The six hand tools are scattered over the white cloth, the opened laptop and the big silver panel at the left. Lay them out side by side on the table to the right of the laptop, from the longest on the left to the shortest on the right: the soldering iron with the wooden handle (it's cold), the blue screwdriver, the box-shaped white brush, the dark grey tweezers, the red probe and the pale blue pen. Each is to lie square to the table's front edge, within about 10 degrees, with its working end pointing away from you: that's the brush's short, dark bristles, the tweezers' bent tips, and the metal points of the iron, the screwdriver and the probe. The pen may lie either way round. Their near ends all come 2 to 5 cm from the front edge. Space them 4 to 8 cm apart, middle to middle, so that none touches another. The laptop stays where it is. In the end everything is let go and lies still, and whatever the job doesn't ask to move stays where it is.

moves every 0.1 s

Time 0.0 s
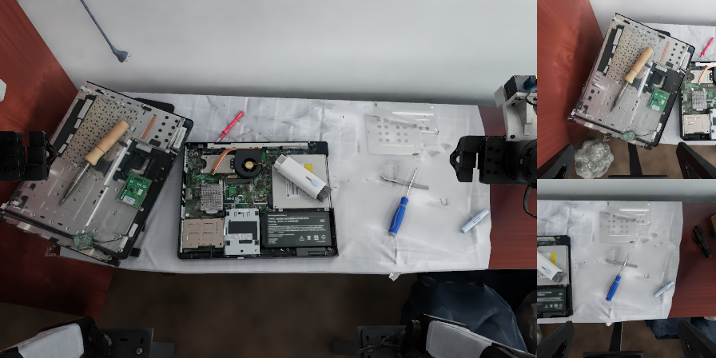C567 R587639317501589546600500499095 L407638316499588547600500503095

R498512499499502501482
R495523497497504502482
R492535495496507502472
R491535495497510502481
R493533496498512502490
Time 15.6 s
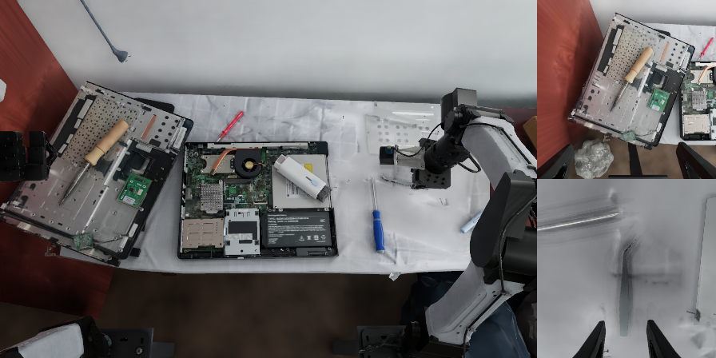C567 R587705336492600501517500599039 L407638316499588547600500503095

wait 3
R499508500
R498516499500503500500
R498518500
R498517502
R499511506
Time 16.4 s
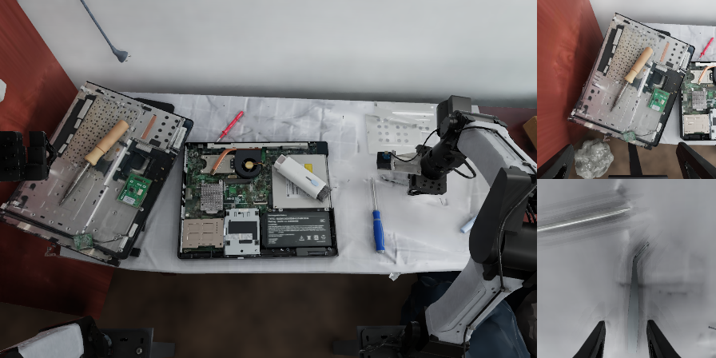C567 R586710334491600499519503598039 L407638316499588547600500503095

R499508506503500500500
R498507505
R498508504
R498507504
R498507504
R498507504502500500495
R498507504502500500495
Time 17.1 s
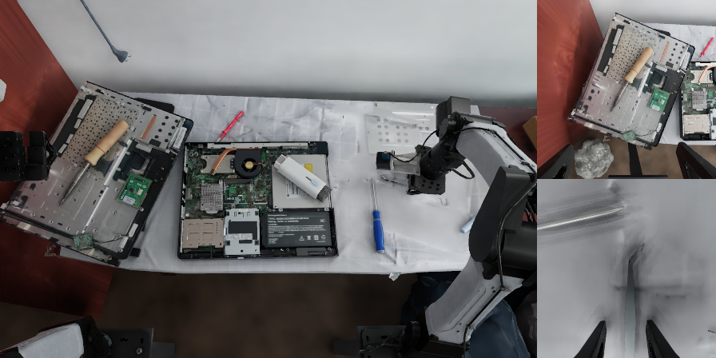C567 R586711335491600500519502598036 L407638316499588547600500503095

R498507503502500500494
R498507502501500500494
R498507501501500500494
R498507500500500500494
R498507500500500500494
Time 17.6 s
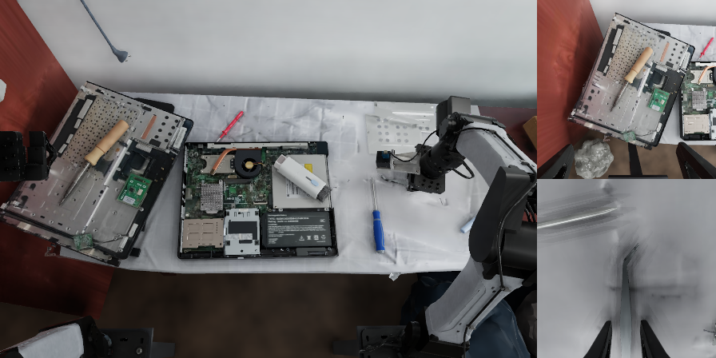C567 R586711336491600501519501598026 L407638316499588547600500503095

R498507500500500500494
R498507500500500500494
R498507500500500500494
R498507500500499500494
R498507500500499500494
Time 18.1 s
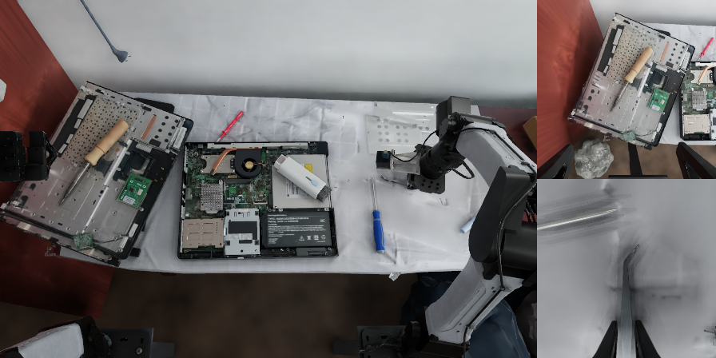C567 R586711335491600501520501598016 L407638316499588547600500503095

R498506500500499500494
R498507500500499500495
R498507501500499500495
R499507501500499500495
R499507501501499500495
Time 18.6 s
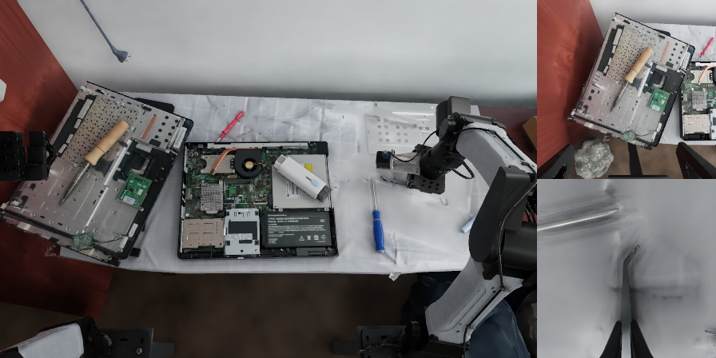C567 R586711335491600501520501598010 L407638316499588547600500503095

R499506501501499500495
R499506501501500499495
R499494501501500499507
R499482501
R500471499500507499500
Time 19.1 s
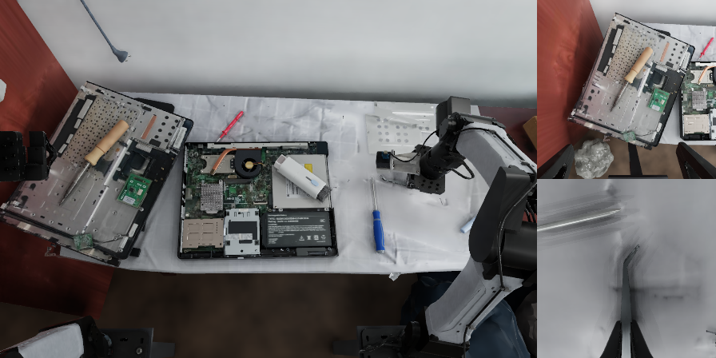C567 R586711335491600500520502598009 L407638316499588547600500503095

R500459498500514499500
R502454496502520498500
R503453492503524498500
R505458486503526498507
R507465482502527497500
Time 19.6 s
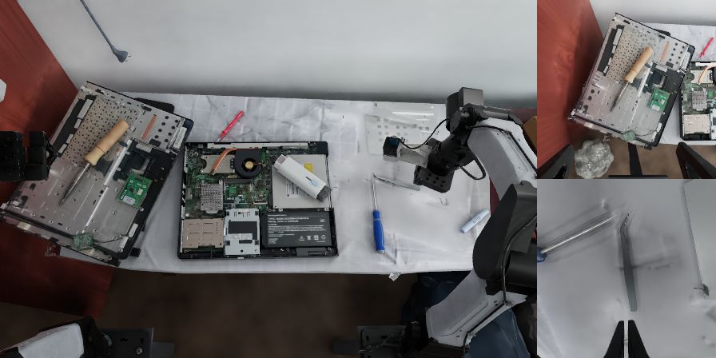C567 R586699332491600502543502590005 L407638316499588547600500503095

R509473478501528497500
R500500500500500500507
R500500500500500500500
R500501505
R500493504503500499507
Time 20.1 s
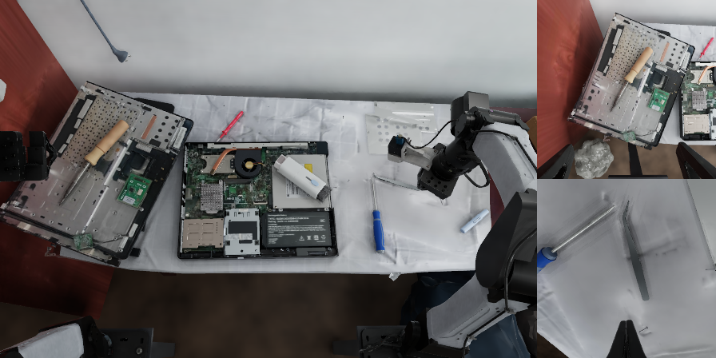C567 R587698329491600499552505585002 L407638316499588547600500503095

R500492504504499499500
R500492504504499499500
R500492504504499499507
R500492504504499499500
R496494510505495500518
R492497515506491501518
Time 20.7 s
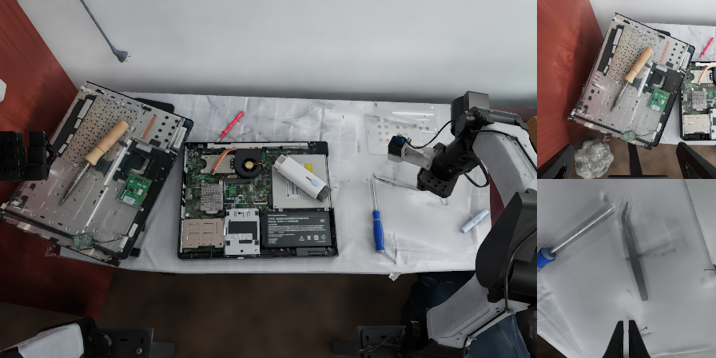C567 R587698329491600500551505586012 L407638316499588547600500503095

R488504521507484503529
R483510526508478505518
R484518524508477505510
R487524519508479505500
R491521514507485503500
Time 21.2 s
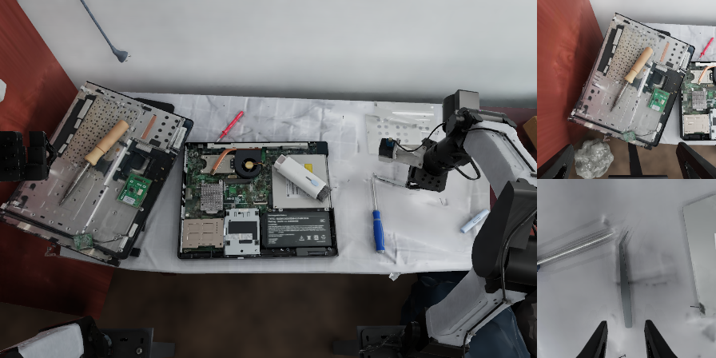C567 R583703335486599505533500594035 L407638316499588547600500503095

R492520509505490502500
R494516507503494501500
R494513506502496501500
R494511505501497501500
R494511503501497501500
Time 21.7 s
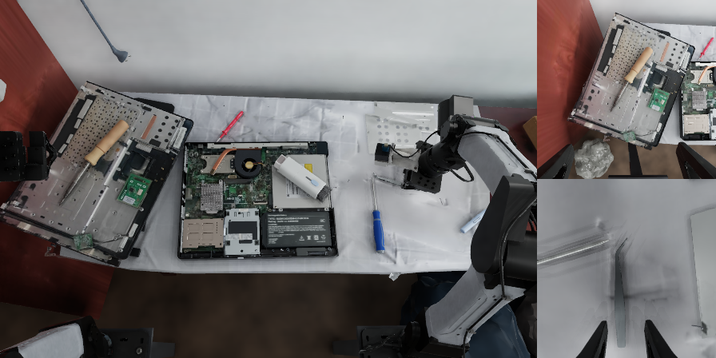C567 R582708337485599508528497596035 L407638316499588547600500503095

R495509502500497501500
R495507501
R495505502500497501495
R496505501500498501495
R496505501500498501494
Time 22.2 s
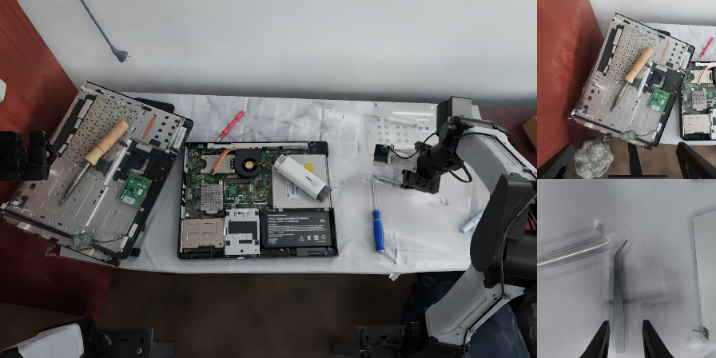C567 R582709337484598508528496596031 L407638316499588547600500503095

R496505501499498500494
R496504500499498500494
R496504500499498500494
R496504500499498500494
R496504500499498500494
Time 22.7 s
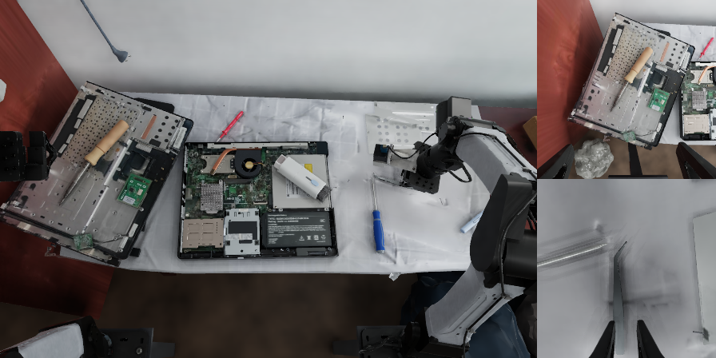C567 R582709337484598508528496596020 L407638316499588547600500503095

R496504500499498500494
R497504500499498500494
R497504500499498500494
R498503500499498500495
R498503500500498500495
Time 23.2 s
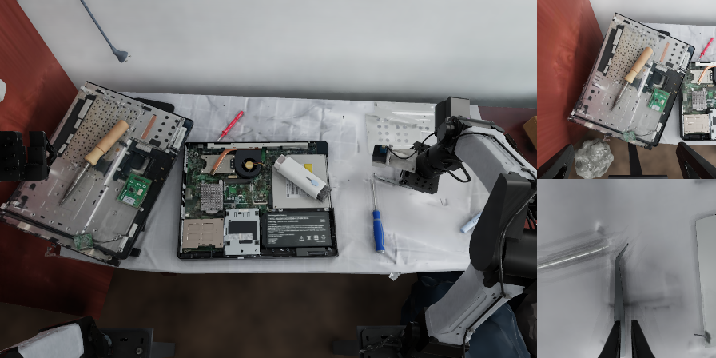C567 R582709337484598508527497596010 L407638316499588547600500503095

R498502500500498500495
R498502500500499500495
R498503500499499500495
R498503500
R498502500
R498502500
R498489500500499500507
R498476499
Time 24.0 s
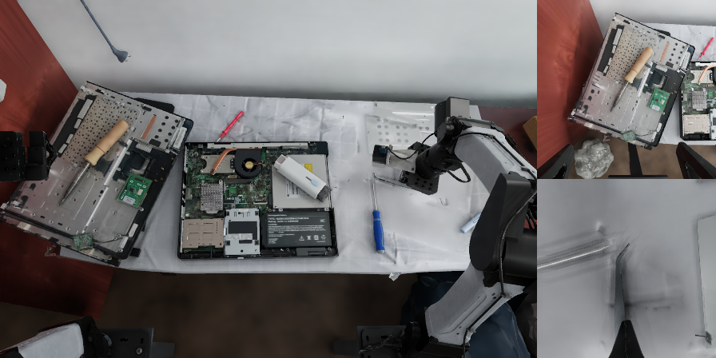C567 R582709337484598507527498596000 L407638316499588547600500503095

R499463497499507500500
R501453496501515499500
R503452490501522499500
R506457483500526499500
R510467478499528499500
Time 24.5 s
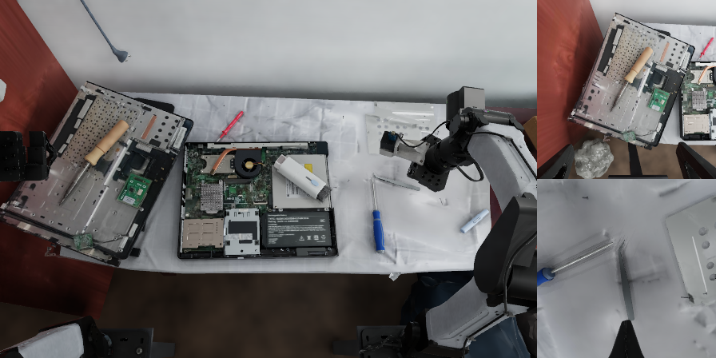C567 R581696334485598511544497590000 L407638316499588547600500503095

R513475475498529499500
R516484471498530499500
R518489470498531499500
R518493471499531499500
R518495473500531499500
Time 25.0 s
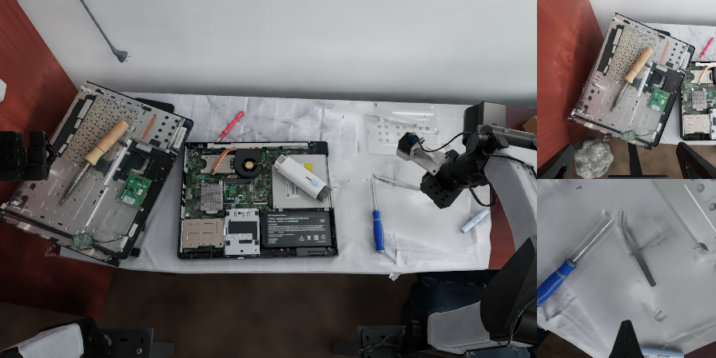C567 R585691323488598513572500570000 L407638316499588547600500503095

R518499475501531498500
R518501478502530498500
R517505481503530498500
R518507484504530498500
R517512487504531498500
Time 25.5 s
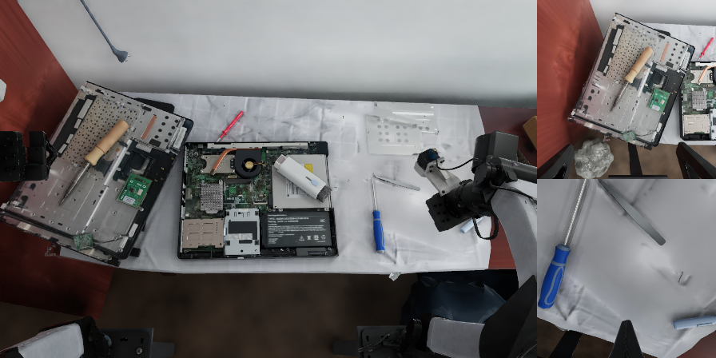C567 R589695311492599514591502541000 L407638316499588547600500503095

R517514490505531498500
R514509497505523498500
R513509501505520497500
R512508505506518497500
R511510503506518497500
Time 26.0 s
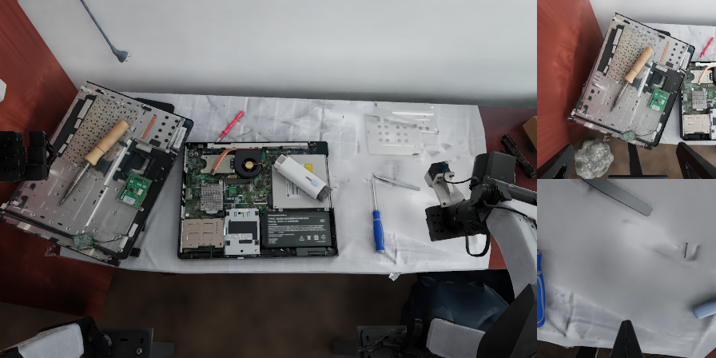C567 R591702307495599515599503516000 L407638316499588547600500503095

R511506504505514497500
R510503506505510497500
R510502508505507496500
R509505506504506497500
R508506505504506497500
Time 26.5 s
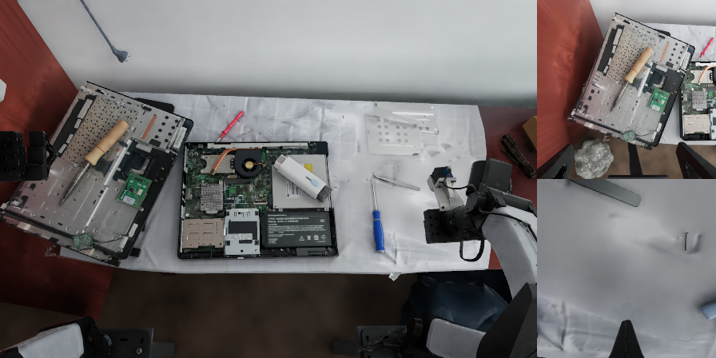C567 R592705306496598517600502508000 L407638316499588547600500503095

R508507505503505497500
R508507505503505497500
R508504505503504497500
R508502505502503497500
R508500505502503497500
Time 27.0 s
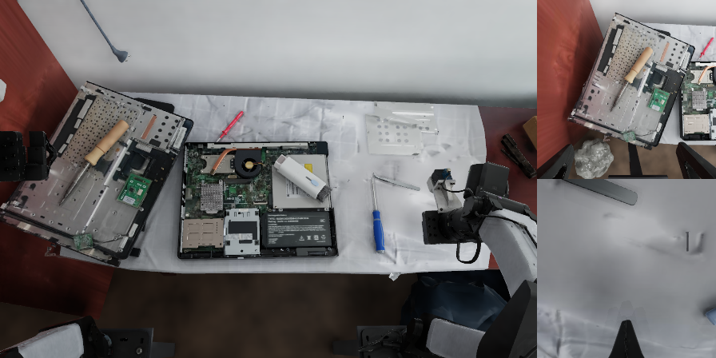C567 R592707307497598519600502505000 L407638316499588547600500503095

R507500504502503497500
R507500504502503497500
R507500504502503497500
R507500503501502498500
R507499503501502498500
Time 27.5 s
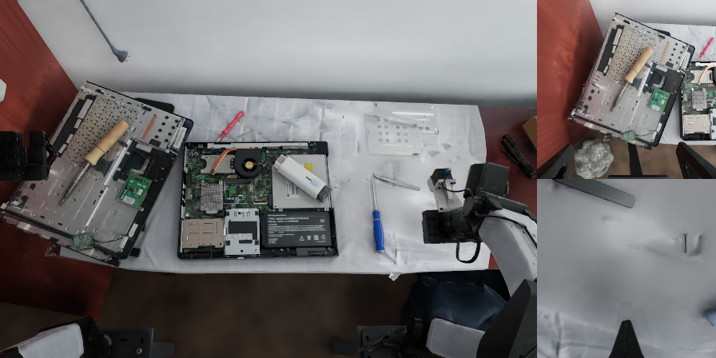C567 R592707307497598519600502504000 L407638316499588547600500503095

R507499503501502498500
R507499503501502497500
R506499503501502497500
R506499503501502497500
R506499503501502497500
R506499503501502498500
R506499503501502498500
R505499503
R505499503
R505499503
R503496508501497498518
R501492513501493498518
R498485518501485497529
R496478522501480497518
R493475520500475497510
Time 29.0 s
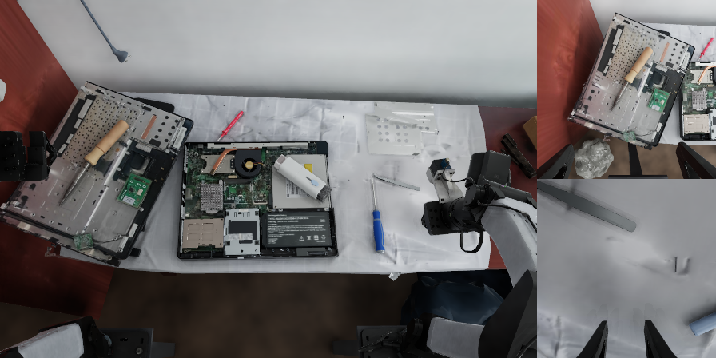C567 R593703312498598520599499515035 L407638316499588547600500503095

R491475516498473498500
R490475513497471498500
R489475511497470499500
R488474511497470499500
R487474510497470500500
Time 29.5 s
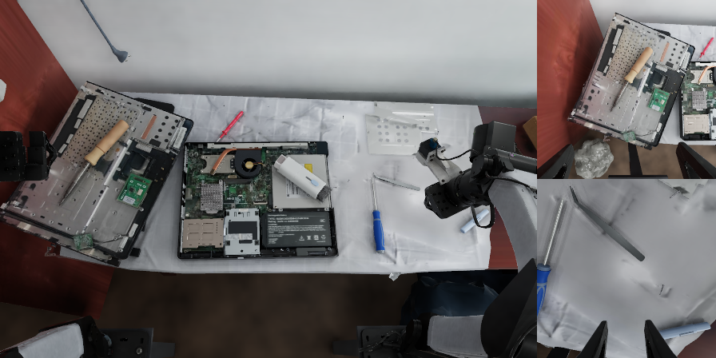C567 R591694320496598517589496545035 L407638316499588547600500503095

R486475511497470500500
R486476511497470501500
R485480513497470501500
R484482514497470501500
R484494516497470502500
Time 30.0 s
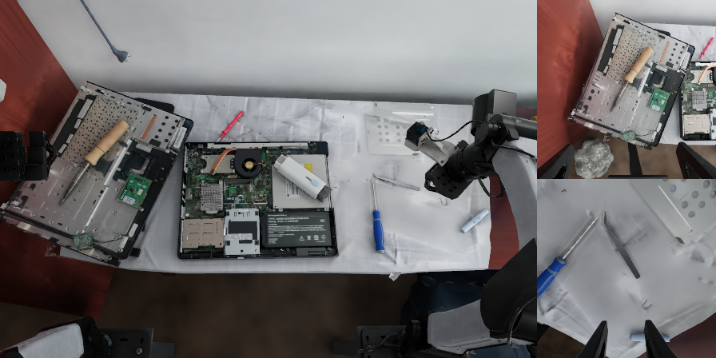C567 R588686328492599514569495572035 L407638316499588547600500503095

R484504516497470502500
R487516513498470502500
R488522512499470502500
R490524512501472502500
R492523512502475503500
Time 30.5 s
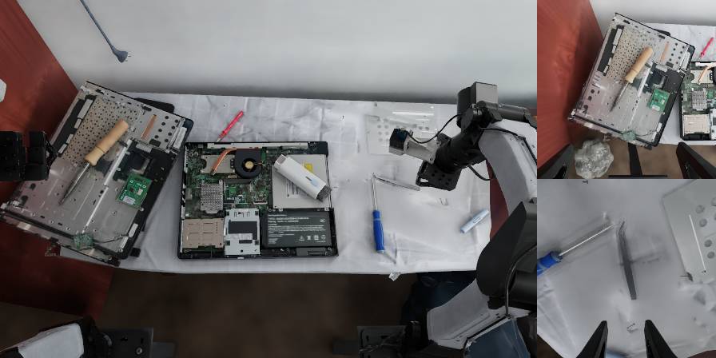C567 R585693333488599507543499590035 L407638316499588547600500503095

R492521511502479503500
R493516507502484502500
R493515504501489502500
R493513502500492502500
R493513502500495502500
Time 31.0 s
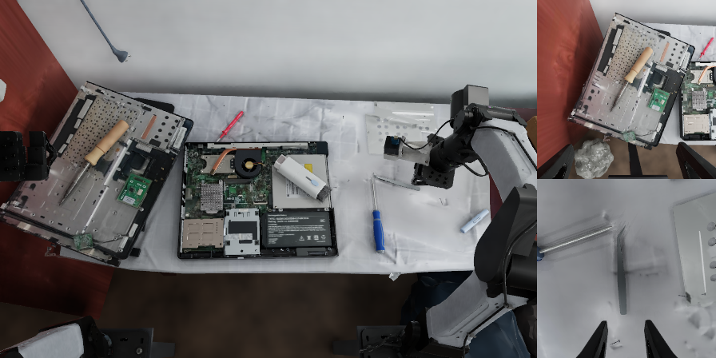C567 R585699336487599507530497595035 L407638316499588547600500503095

R493513501499496502500
R493512501499497502500
R493512501499497502500
R494512501499497502500
R494510499499497502500
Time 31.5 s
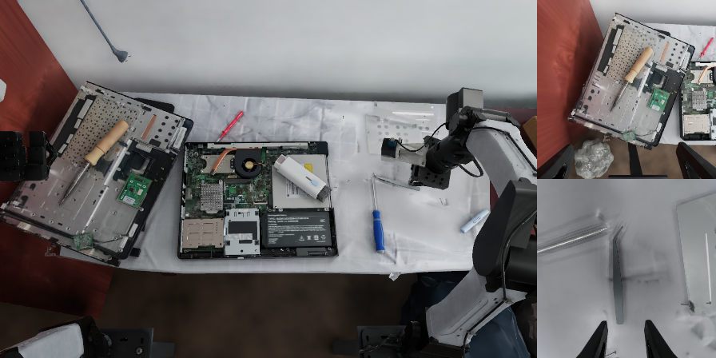C567 R585702337487599507530497595035 L407638316499588547600500503095

R494507499499497502500
R494504498499497502500
R493503498499497502500
R493503497499497503500
R494503497499497503500
R494503497499497502500
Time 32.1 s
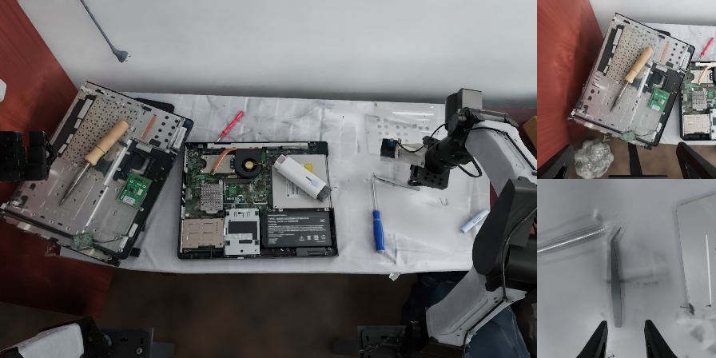C567 R585703337487599507529497596035 L407638316499588547600500503095

R494503497499498502500
R494503497499498502500
R494503497498498502500
R494502497498498502500
R494502497498498502500
R494502497499498502500
R494502497499498502500
R490509495498497503500
R486514493497496504500
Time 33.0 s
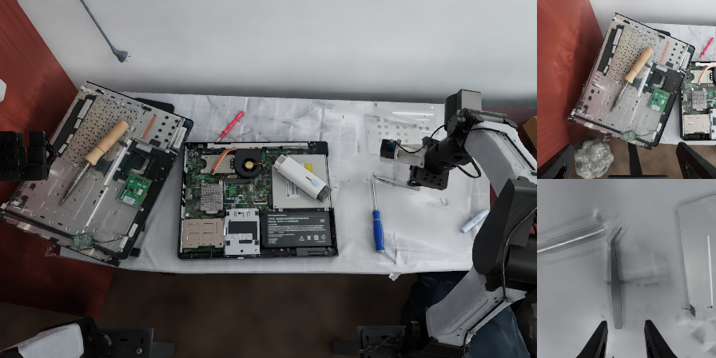C567 R585704337486599507529497596035 L407638316499588547600500503095

R485516492497496504500
R485516494497496504500
R488515496498497504500
R490513498499497503500
R491511498499497503500
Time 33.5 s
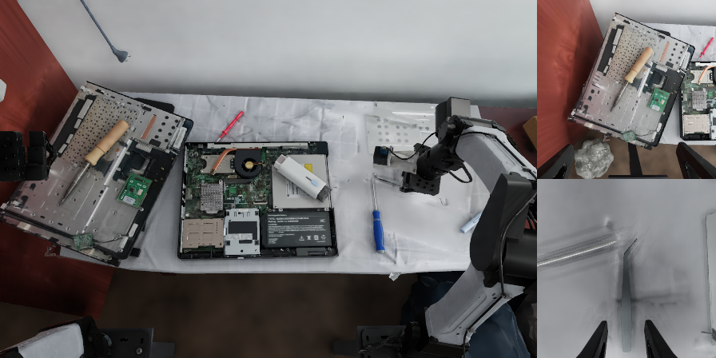C567 R582709335485599505527499596035 L407638316499588547600500503095

R491510498499497503500
R492509498499498502500
R492509497498498502500
R492509497498498502500
R493510497498498502500
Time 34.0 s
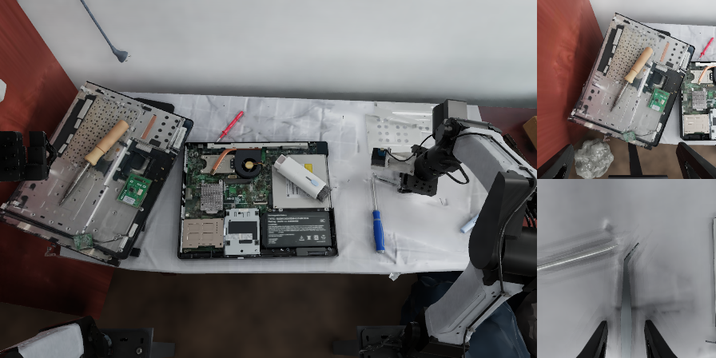C567 R581711336484599505526499596035 L407638316499588547600500503095

R493509498498498502500
R493509497498498502500
R493509497498498502495
R493509497498498502495
R493509498499498502494
R493509499499498502494
R493509498499498502494
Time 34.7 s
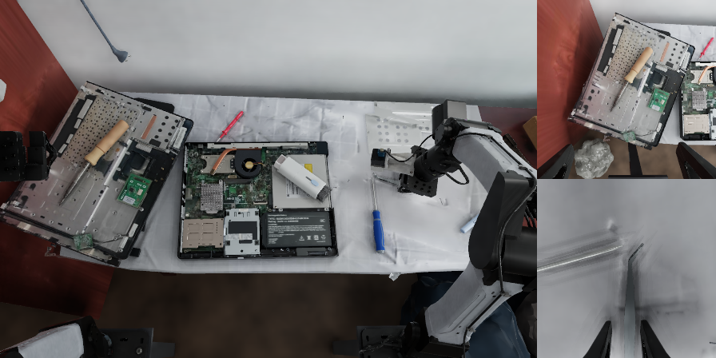C567 R581711335484599504526500596027 L407638316499588547600500503095

R493509499499498502494
R494509500499498502494
R494509500500499502494
R494509501500499502494
R495509501500499502494
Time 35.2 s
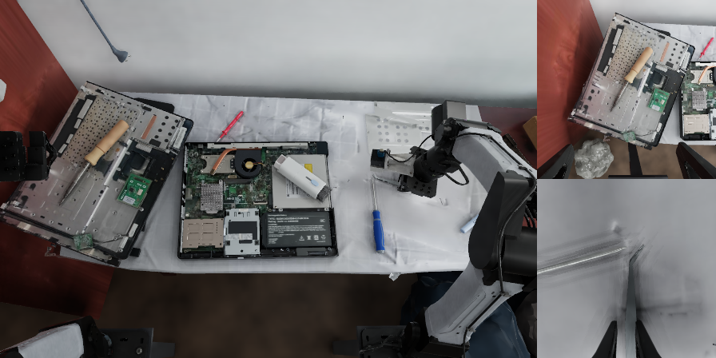C567 R581711334483599503526501596017 L407638316499588547600500503095

R495509501500498502494
R495509501500498501494
R495509502500499501495
R496509502500499501495
R496509502501499501495
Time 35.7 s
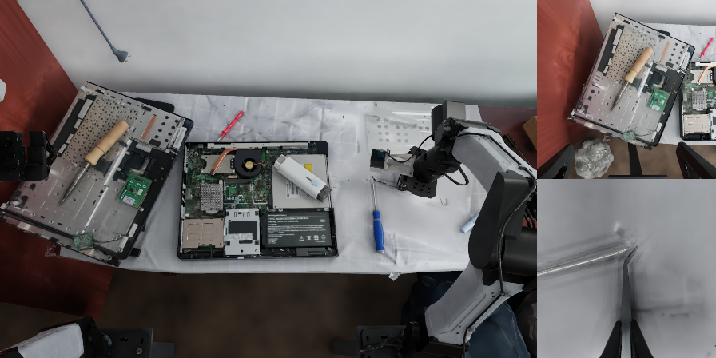C567 R580711334483598503526502597010 L407638316499588547600500503095

R496509503501498501495
R496509503501499501495
R496509503501499501507
R496509503
R496509503
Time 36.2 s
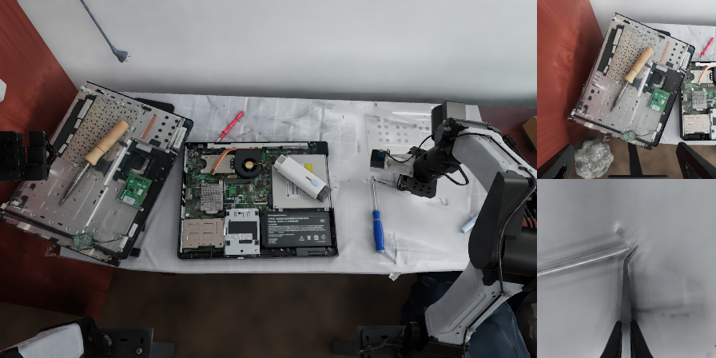C567 R580711334483598503526502597010 L407638316499588547600500503095

R496509502
R496509503
R496509502
R496509502
R496509503
R496509502
R496509502
R496509502
R496509503
R496509502
R496495503
R496482503
R498469501500506500500
R500456499500514500500
R503452491500521499500
R506452483500525499500
R510460477499528498500
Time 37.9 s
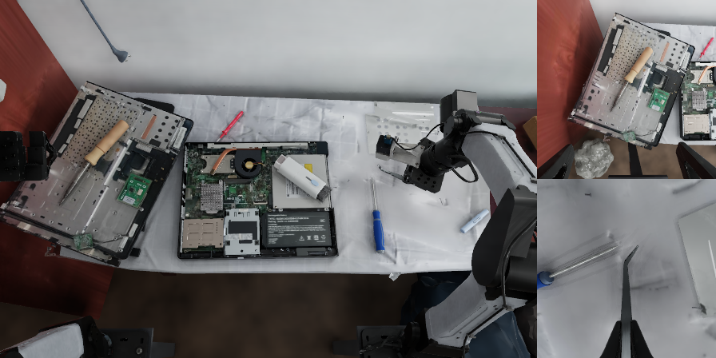C567 R580699334484598508542500591010 L407638316499588547600500503095

R512469472498529499500
R515481467496530499500
R517486466497531499500
R517489468498531499500
R517491469499531499500
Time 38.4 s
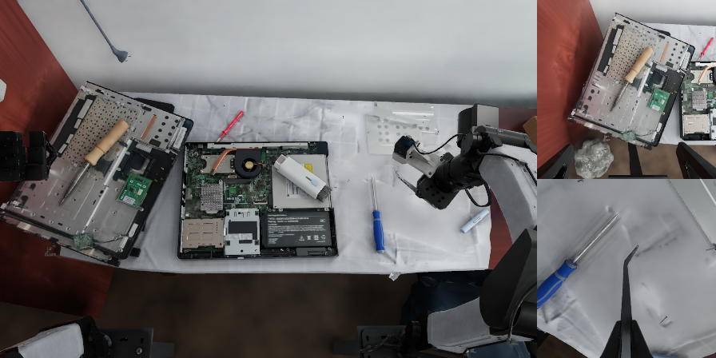C567 R585694322487599509571502570010 L407638316499588547600500503095

R517495472500531498500
R516498474501530498500
R516502478502530498500
R516505480503530498500
R516509483504530498500
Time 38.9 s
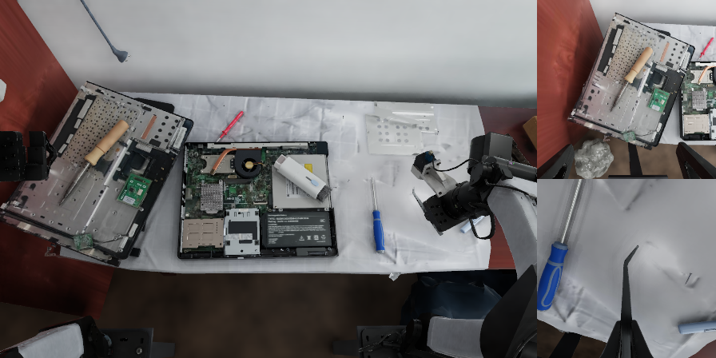C567 R589697311491599511591504541010 L407638316499588547600500503095

R515512486504530498500
R512506494504522498500
R511506499505520498500
R510506502505518498500
R509509499505518498500
